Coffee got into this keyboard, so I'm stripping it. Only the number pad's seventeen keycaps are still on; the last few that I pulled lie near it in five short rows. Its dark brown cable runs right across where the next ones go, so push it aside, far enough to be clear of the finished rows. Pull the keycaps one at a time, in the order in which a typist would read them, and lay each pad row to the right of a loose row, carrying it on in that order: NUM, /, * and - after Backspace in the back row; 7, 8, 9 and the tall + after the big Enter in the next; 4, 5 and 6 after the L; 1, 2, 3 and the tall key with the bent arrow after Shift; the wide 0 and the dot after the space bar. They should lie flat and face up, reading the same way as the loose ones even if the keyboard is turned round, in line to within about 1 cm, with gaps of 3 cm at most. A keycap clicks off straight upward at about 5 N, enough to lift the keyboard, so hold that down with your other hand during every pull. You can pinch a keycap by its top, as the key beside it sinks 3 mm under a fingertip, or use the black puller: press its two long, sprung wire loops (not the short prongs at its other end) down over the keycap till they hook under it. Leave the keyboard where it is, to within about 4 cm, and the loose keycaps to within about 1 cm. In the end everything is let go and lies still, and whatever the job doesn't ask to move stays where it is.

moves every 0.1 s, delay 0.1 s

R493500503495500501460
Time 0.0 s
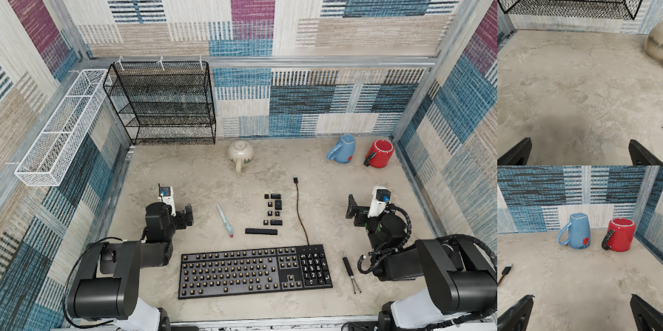C551 R590697374503518598600505496093 L435710375496548588600499505092

R486501506490500501460
R465499515476500503460
R450498523464501504470
R442507523451502505480
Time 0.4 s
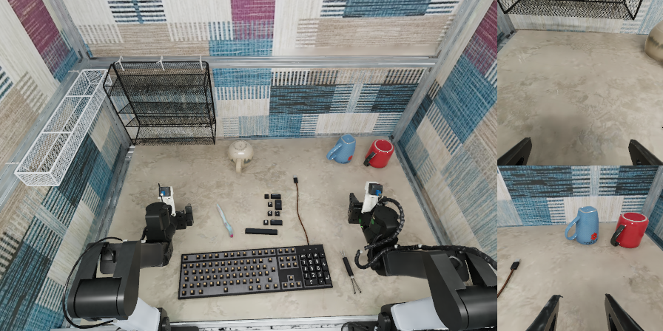C551 R582694378499528596600506499036 L435710375496548588600499505092

R445526514441504503495
R446547505432505501500
R442551501429504501500
R439550497429504501500
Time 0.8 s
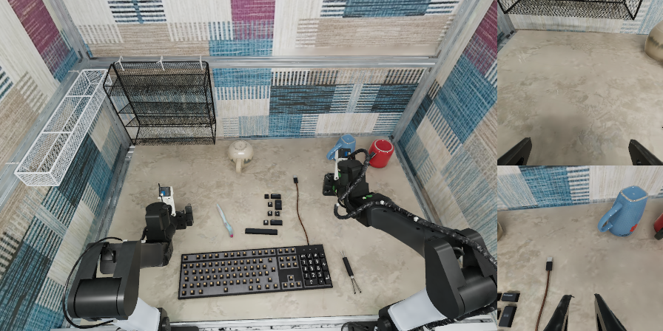C551 R562692391494563577599511499024 L435710375496548588600499505092

R438548493430503501500
R453551482440503501500
R469553470450502500500
R489548460464502498500
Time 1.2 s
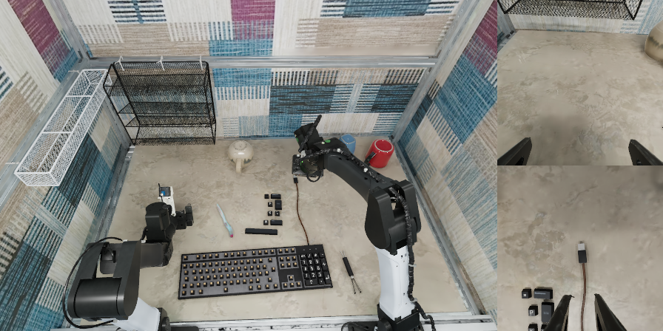C551 R541704402491593536599512493024 L435710375496548588600499505092

R501535462476502498500
R502519473487502499500
R501515482492501499500
R501512486494501499500
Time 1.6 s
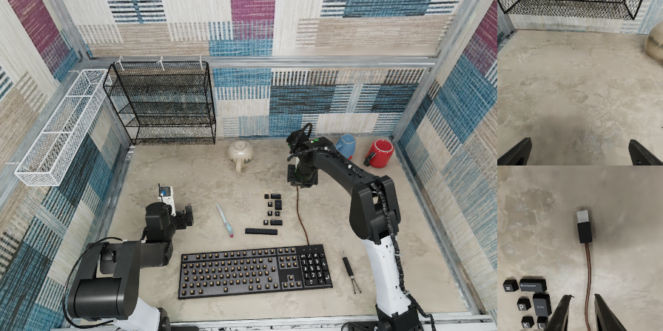C551 R540715395493599515599509489024 L435710375496548588600499505092

R499507490496501499500
R499504492497500500500
R499504491497500499500
R499504491496500499500
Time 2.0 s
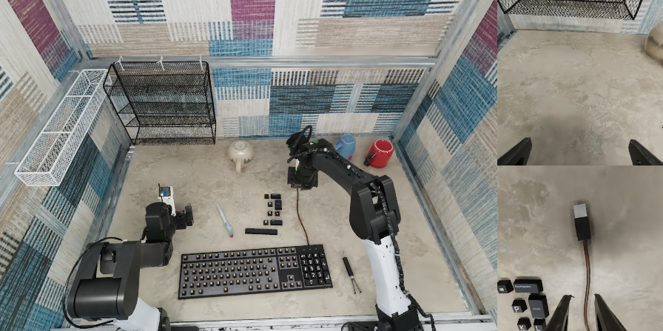C551 R540716394493599514599509489024 L435710375496548588600499505092

R500502491496500499500
R500501492496500499500
R500501493497500499500
R500501495
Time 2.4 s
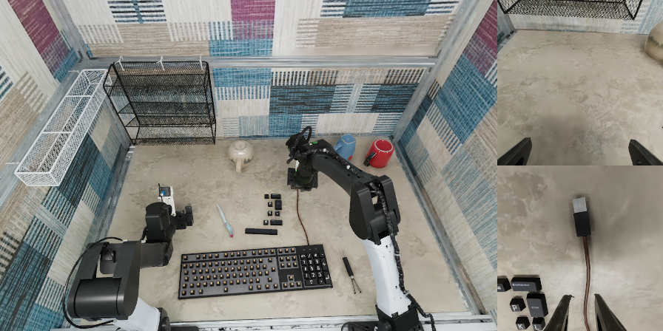C551 R540717393493599512599508489024 L435710375496548588600499505092

R500500498
hold
hold
hold
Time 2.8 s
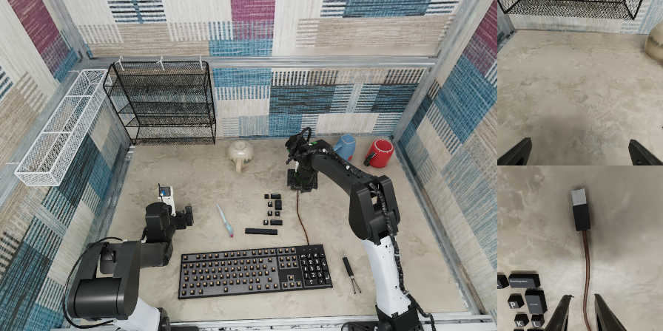C551 R540717392494599511599507489024 L435710375496548588600499505092

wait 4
R502514500499502500500
R504528498498504500500
R504530497498504500500
R504529497498503500500
R503519501
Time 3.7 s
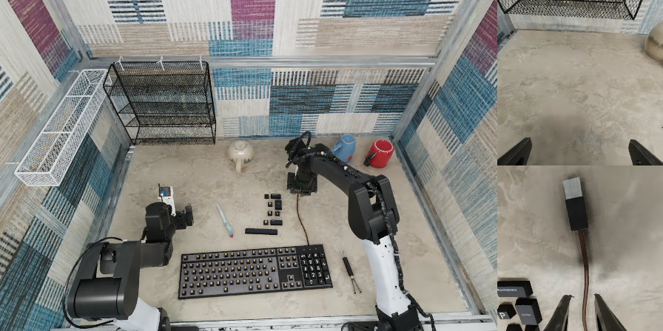C551 R540722391494599509599507486024 L435710375496548588600499505092

R502512503
R502509502501501500476
R503509500500501500476
R504508499499501499492
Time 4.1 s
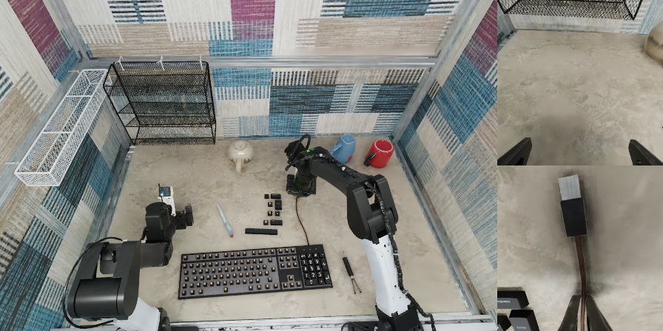C551 R540724391494599510599508486006 L435710375496548588600499505092

R504508499
R504508499
R504508499
R504502499
R503496498
R509492498498501499497
R515489498497502498497
R534487493492509497497
R551485490488515496497
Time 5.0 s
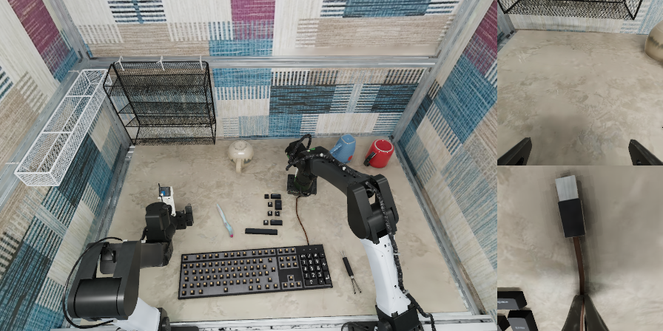C551 R542724391494599509599507484004 L435710375496548588600499505092

R559486481489523497497
R559486474491528498497
R551486463495533499497
R548484458497537499497
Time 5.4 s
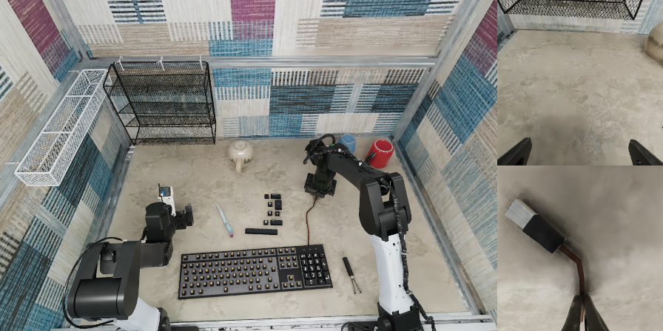C551 R559724387498600499592502461004 L435710375496548588600499505092

R543485459500543499497
R540486464502547499497
R538487466504551499497
R537488466505554499497
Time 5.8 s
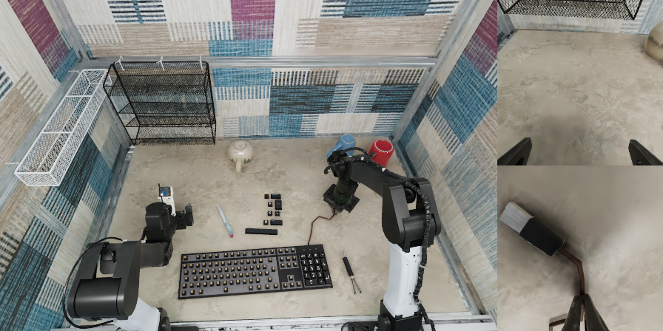C551 R573724371499600494568497427004 L435710375496548588600499505092

R537490463505558499497
R537492461505560498497
R528494470505550499497
R520496478505539499497
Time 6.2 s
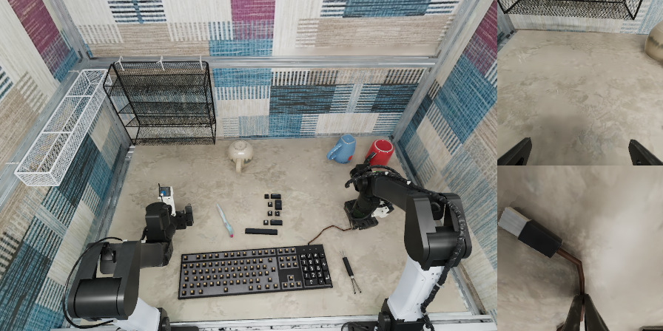C551 R585724357498600496519496402004 L435710375496548588600499505092

R510497491504524499497
R505498496503513499497
R503498497501507499497
R503498496500504499497
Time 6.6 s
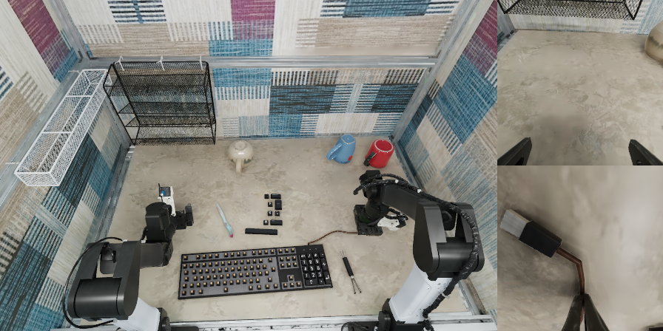C551 R588724355498600500495500400004 L435710375496548588600499505092

R503498496
R503498496
R503498496
R503498496
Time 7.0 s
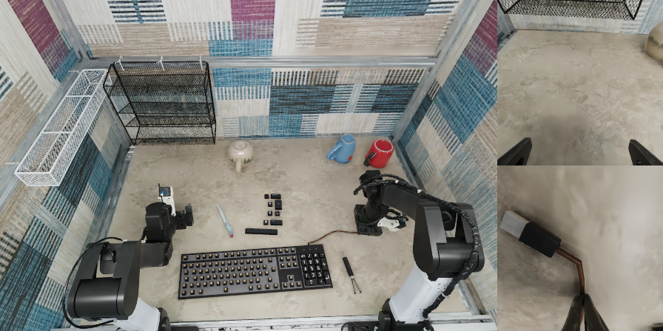C551 R588724355498600500492500400004 L435710375496548588600499505092

R503498496
R503498496
R503498496
R502498497
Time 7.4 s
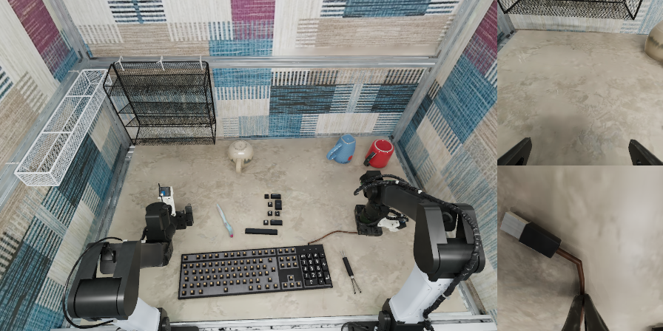C551 R588724355498600501492501400004 L435710375496548588600499505092

R501498497
R501498498
R501498498
R500498500
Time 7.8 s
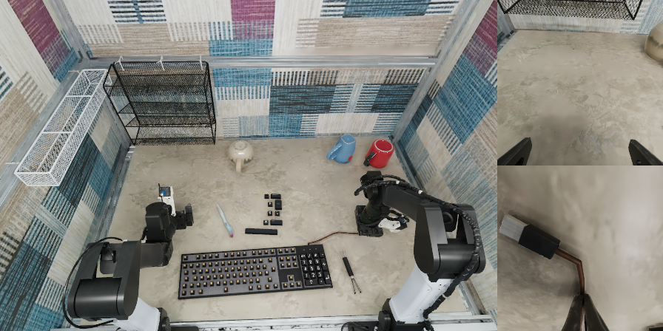C551 R589724354499600500491499400004 L435710375496548588600499505092

R500498501
R500498502
R500498503
R500499503
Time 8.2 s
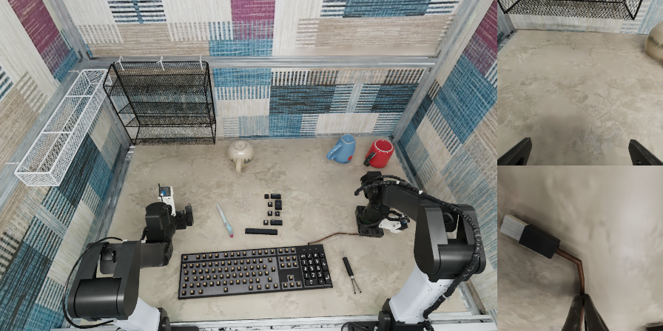C551 R589724353499600499491499400004 L435710375496548588600499505092

R500499502
R500499502
R500499502
R500500502
R500500502
R500500502
R500500502
R502502502
R503505502
R503505502
R503504501
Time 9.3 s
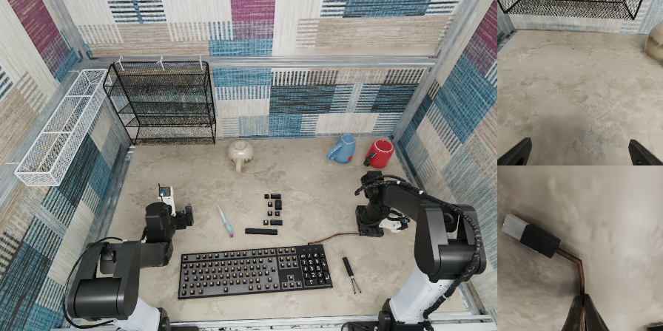C551 R589724354499600500491500400004 L435710375496548588600499505092

R503505500500500500514
R503505499500499500507
R502504499
R500504498
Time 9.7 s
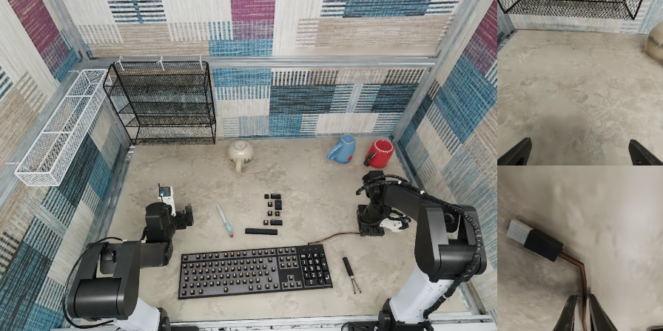C551 R590724355499600501490501400012 L435710375496548588600499505092

R499503498
R499503498
R499503498
R499492498
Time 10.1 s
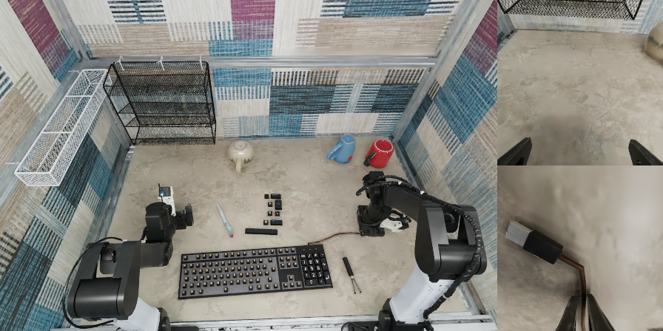C551 R590724354499600501491501400011 L435710375496548588600499505092

R499481499
R499470499
R499460502
R494462501501492500516
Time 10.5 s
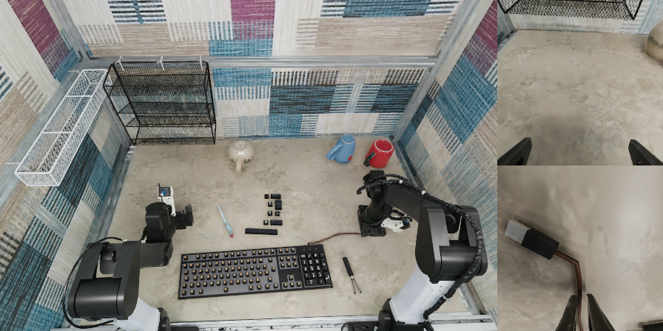C551 R590721354499600499492499400011 L435710375496548588600499505092

R489470496499484500516
R477479488496461500508
R465483485495441501500
R458483484496426502500 L506490494497498498460
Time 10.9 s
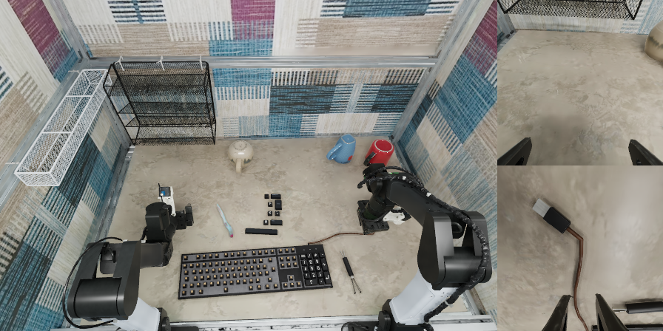C551 R588714353499600499505499400026 L435710375496548588600499505092

R457483485497419503500 L511480488493495497460
R458485485497416505500 L527474472484488492460
R458488486497415506500 L539474460476481489460
R457490486497415507500 L544489447467476486460
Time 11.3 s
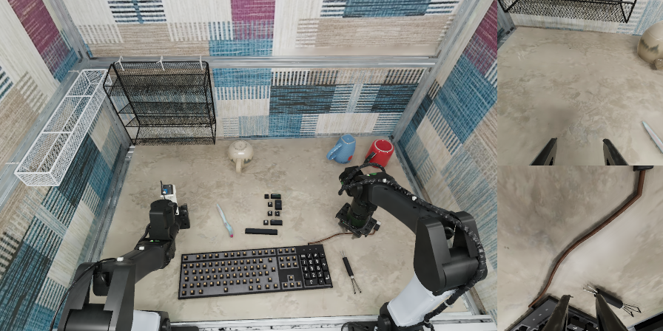C551 R575712347500600493573495431026 L439705371496552585600497507044

R456492485496414509500 L538508435459471486476
R455494485495414510500 L531523426454467488494
R454497485494414510500 L529525422454466489500
R453500484493414511500 L529526422455465490500
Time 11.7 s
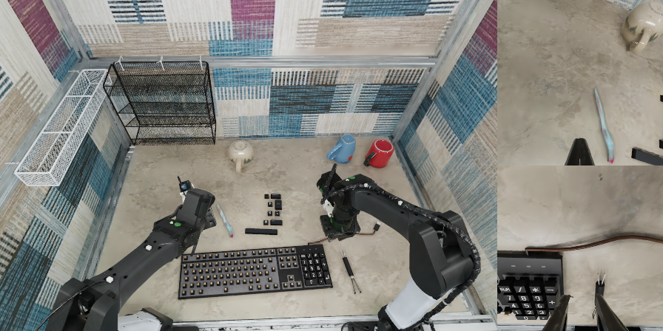C551 R561711342503599490598499520026 L462698358496577563595483527000

R453502482492414512500 L529524422456465491500
R453502482492415513500 L533524422457466490500
R453502482492415514500 L537524422458467489500
R461502485492431512500 L528525435465473491500
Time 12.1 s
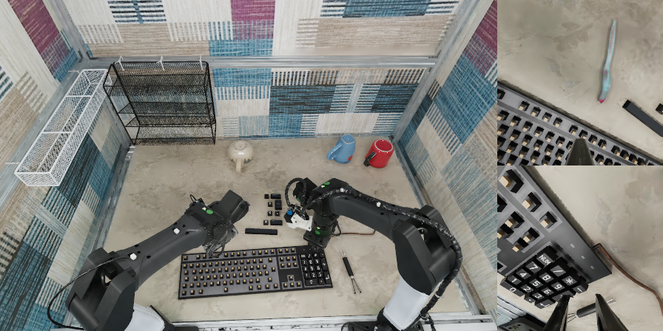C551 R548713338505599486549509587026 L477705339495596528581488557000

R471503487493447510500 L520526448472478494500
R483504491494468507500 L508522466481485497500
R490505493495482505500 L501522476487491500500
R491503495496491504500 L496516482491495502500
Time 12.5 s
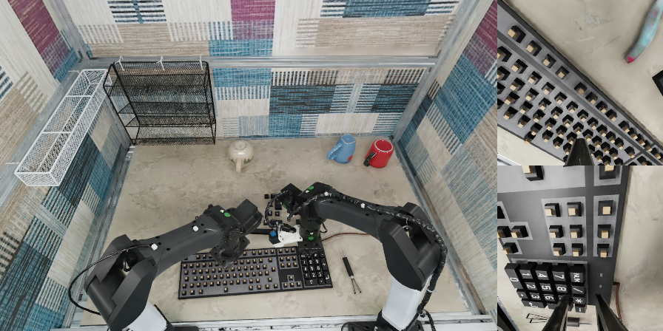C551 R541714336506599485499515599026 L485712328501600506568495573000

R492502495497495504500 L495510486493497503500
R493501495497498503500 L495505488494498503500
R493501494496499503500 L494504488494499503500
R494500493496499502500 L494504487494500504500
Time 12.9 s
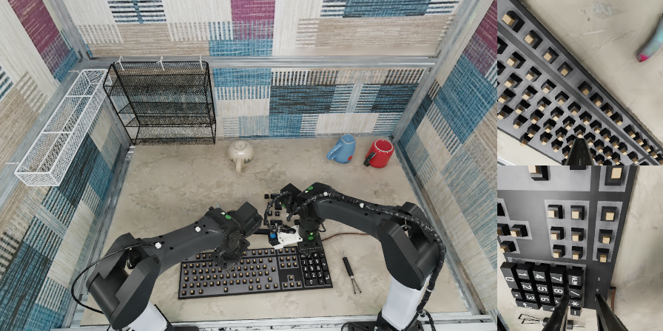C551 R540715336505599485494515599026 L485714328502600505566495575000

R494500493496499502500 L493504487494500504500
R495500494497499501500 L493504488494500504500
R497500495 L493503490495500504500
R498499497 L494502493496500503500
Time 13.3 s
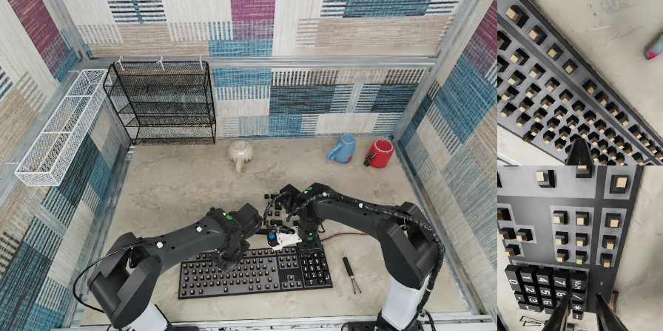C551 R539715335504599483493517598026 L485715326501600502566498575000

R500499498 L496501495
L498500498
hold
hold
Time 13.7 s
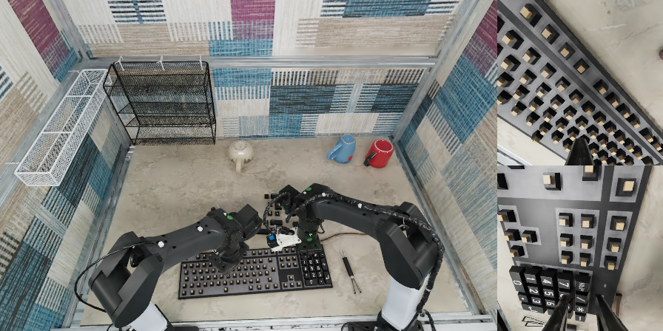C551 R539715334504598482493518598026 L484715324499600499566502575000

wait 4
L502504501
L503511500501502499500
L503517500
L503520501
L505516504
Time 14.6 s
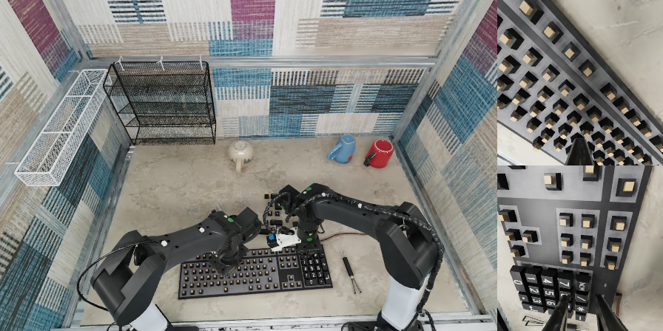C551 R539715334504598482493518598026 L483719323497600497566504575000

L506515505502501498500
L506515505502501498500
L505520504
L505524504
L505525504
L505526504
L505524504502501498500
L506521505502501498500
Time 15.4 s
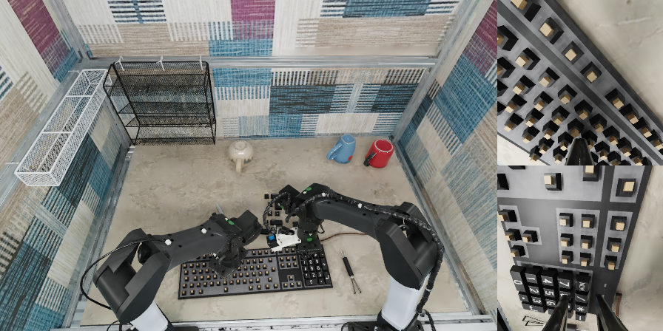C551 R539715334504598482493518598026 L483721323497600497566504575000

L506521505502501498500
L506520505502501498500
L506518505502501498500
L506517505502501498500
L506517505502501498500
L505517504
L505517504
L505516504
L505515504
L505515504
L505514504
L505514504
R500503499500501500500 L505513504
R501506498500502500500 L505513504
R501509498 L505513504
R501513497 L505513504
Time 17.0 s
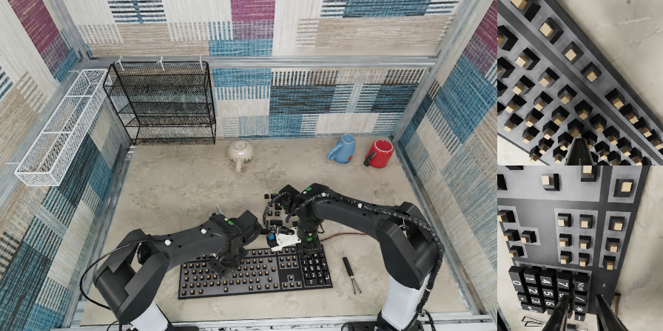C551 R539715335503598483493517598026 L483721323497600497566504575000

R502514496 L505512504
R502514496 L505512504
R503512496 L505512504
R503510496 L505512504
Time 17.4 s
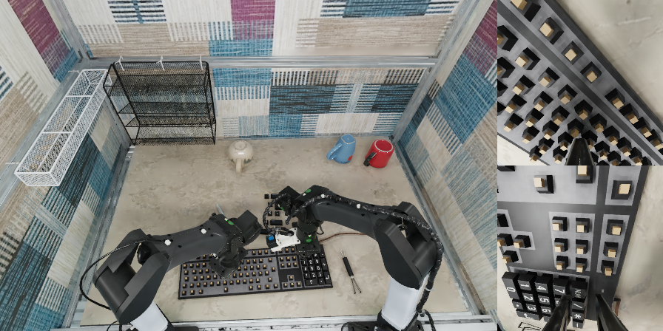C551 R538717335503599484493517598026 L483721323497600497566504575000

R503508495 L505512504
R503507495 L505513504
R504507495 L505513504
R504507495 L505513504
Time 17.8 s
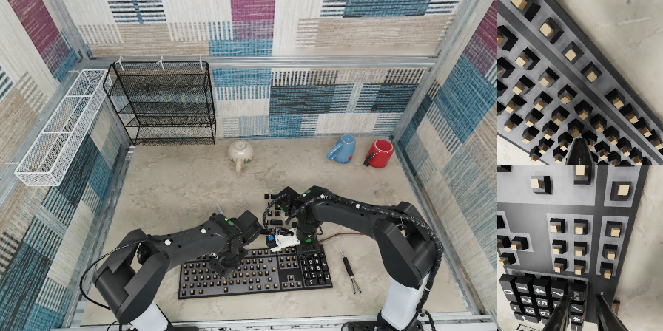C551 R538718335502599484493516598026 L483721323497600497566504575000

R503506496 L505513504
R502504498 L505513504
L505513504
L505513504
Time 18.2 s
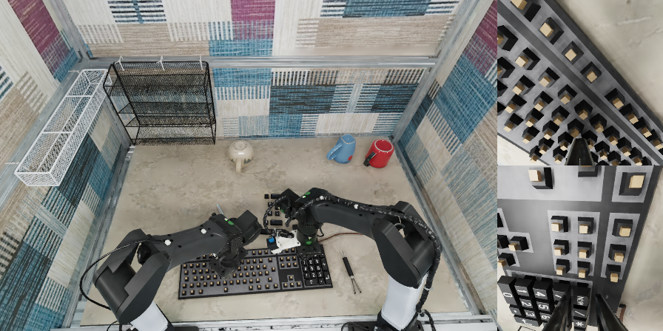C551 R539719334503598483494518598026 L483721323497600497566504575000

L505513504
L505514504
R500500499499500500474 L505514504
R500500499499500500474 L505514504
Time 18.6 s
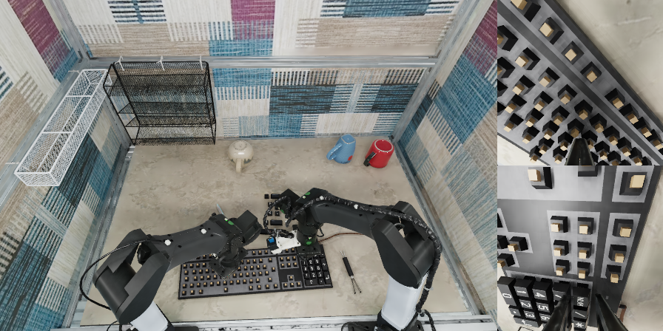C551 R539720334503598483494518598020 L483721323497600497566504575000

R500500500499500500486 L505515504
R500499500499500500486 L505516504
R500499499499500500486 L505516504
R500494500 L505516504
R499490501 L505517504
R499481501 L505517504
R499474501 L505517504
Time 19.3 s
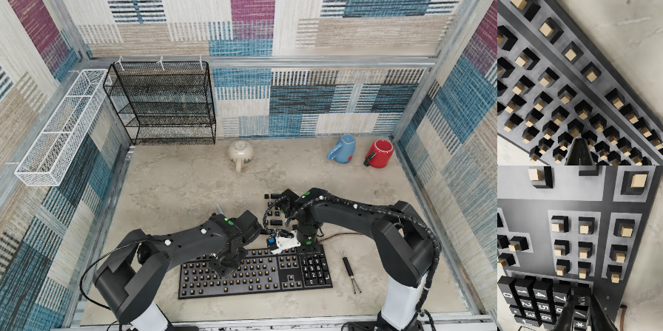C551 R539719334504598482494518598014 L483721323497600497566504575000

R499467501 L505517504
R500464501 L505518504
R500465500 L505518504
R501467499 L505518504
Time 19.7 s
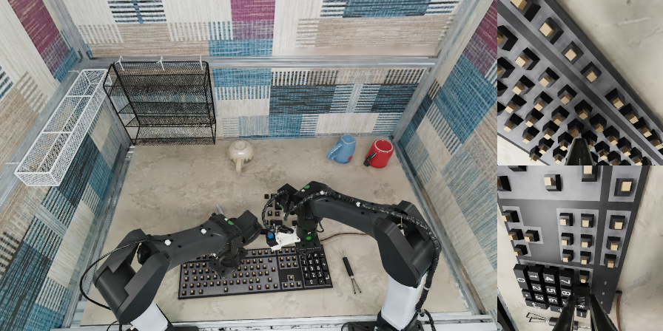C551 R539713334505598480494520598014 L483721323497600497566504575000

R499473508503501502490 L505518504
R498479516505501502490 L505517504
R494484540509502502490 L505517504
R493489561511503501490 L505517504
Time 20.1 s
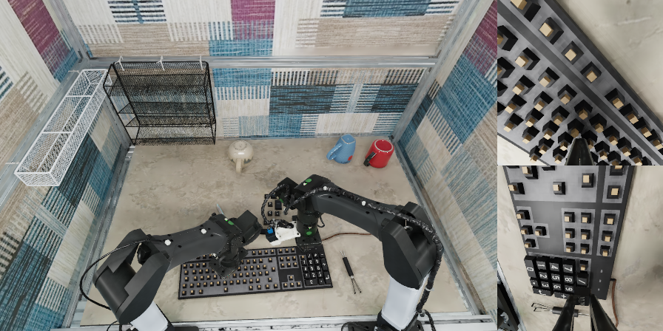C551 R538708335505598481494519598014 L483721323497600497566504575000

R492496577513503500490 L505517504
R494500580514503499490 L505517504
R494503578515502499490 L505517504
R493503579516501499490 L505517504
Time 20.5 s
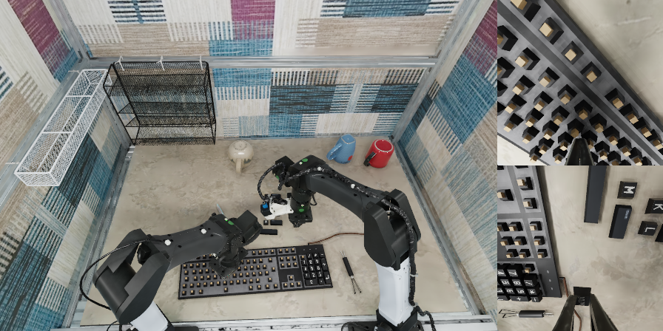C551 R534708358502600492501508600014 L483721323497600497566504575000

R492507581516501500490 L505517504
R492510583516501500490 L505517504
R495513567514501500490 L505517504
R497515551512501499490 L505517504
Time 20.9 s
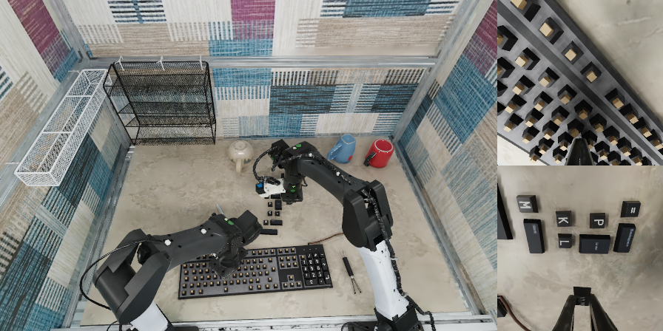C551 R531712379502600502504498600014 L483721323497600497566504575000

R500512528508499499490 L505517504
R499508520508499500490 L505516504
R499505516507499501490 L505516504
R499507513506499501490 L505516504
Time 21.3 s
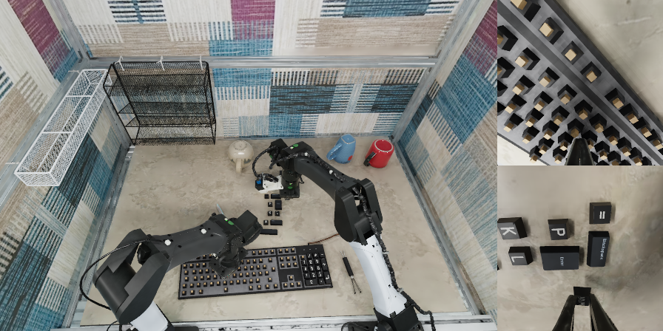C551 R531719388503600507505493600014 L483721323497600497566504575000

R498506511506499500490 L505516504
R498507511505499500490 L505516504
R498506510505499500490 L505516504
R498506510505499500490 L505516504
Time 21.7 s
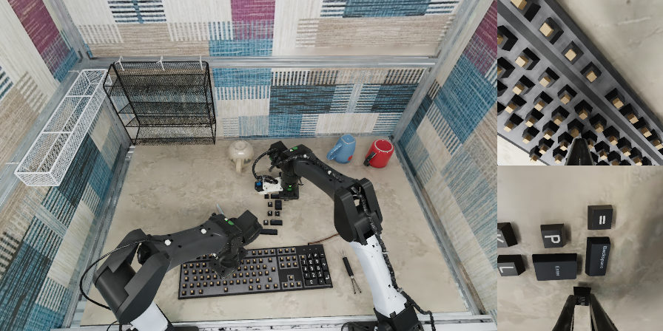C551 R531722389503600508505492600014 L483721323497600497566504575000

R498505509504499500490 L505516504
R499504509504499500490 L505516504
R499502509504499500490 L505515504
R499501509504499500490 L505515504
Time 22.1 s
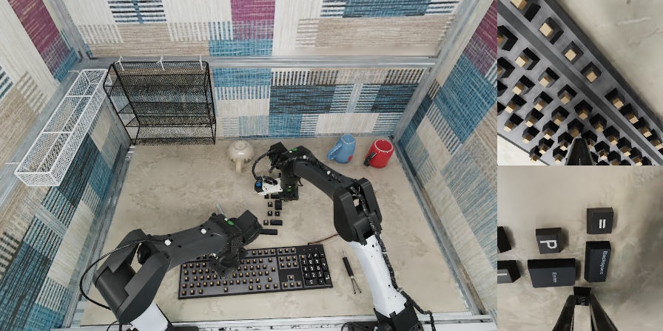C551 R531723389503600508505492599014 L483721323497600497566504575000

R499501509504499500490 L505515504
R499501509504499500490 L505515504
R499501509504499500490 L505515504
R499501509504499500490 L505515504
R500502507 L505515504
R501502503 L505515504
R501502500 L505515504
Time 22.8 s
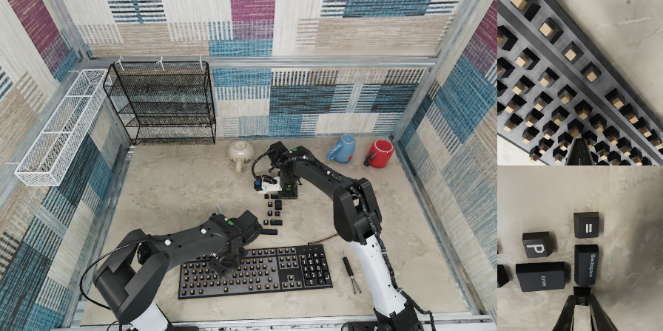C551 R530723392502599512505488599014 L483721323497600497566504575000

R501502499 L505515504
R501502498 L505515504
R501502498 L505515504
R500502498 L505515504
R501502498499501500514 L505515504
R501502498499501500508 L505515504
R501502498499501499507 L505515504
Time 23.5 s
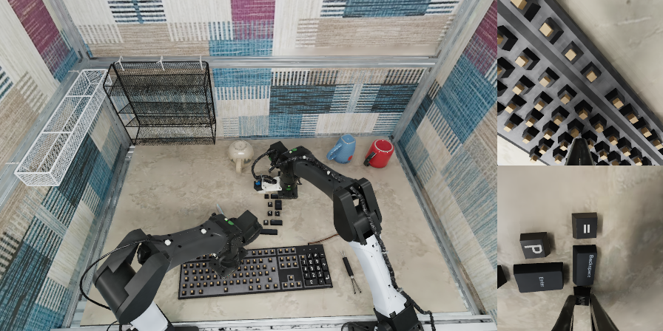C551 R530724392502599512504488599020 L483721323497600497566504575000

R500497500 L505515504
R500497500 L505515504
R500497501 L505515504
R500497501 L505515504
R499487500 L505515504
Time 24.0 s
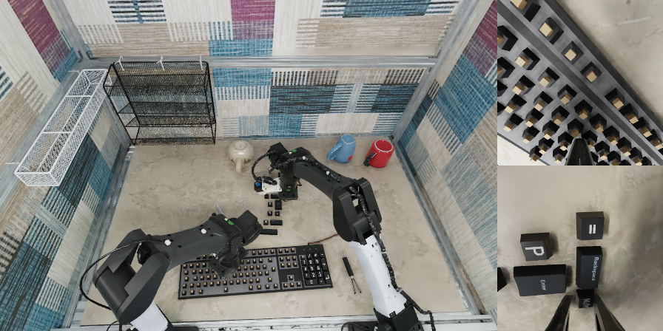C551 R530724391503599512504488599022 L483721323497600497566504575000

R499478499 L505515504
R501466491499500501500 L505515504
R503457482 L505515504
R509457458495498501500 L505515504
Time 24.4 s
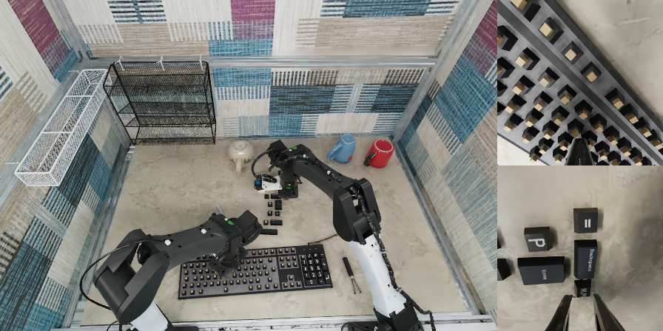C551 R531722391504599510504489599022 L483721323497600497566504575000

R512452438493497502500 L505515504
R513458424491496503500 L505515504
R510468421490495504500 L505515504
R510482421489496504500 L505515504
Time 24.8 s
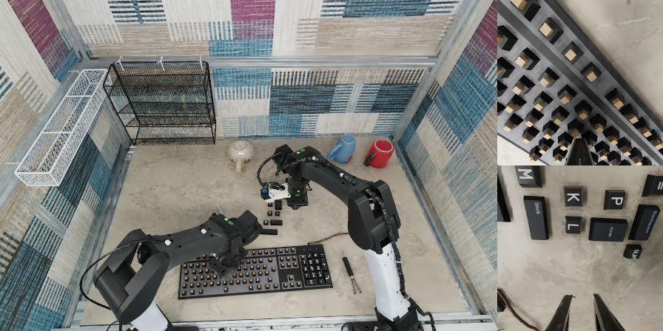C551 R536714376506600503502497600022 L483721323497600497566504575000

R512491421488496504500 L505515504
R512493422489496504500 L505515504
R510493423490497505500 L505515504
R505493441493498506500 L505515504
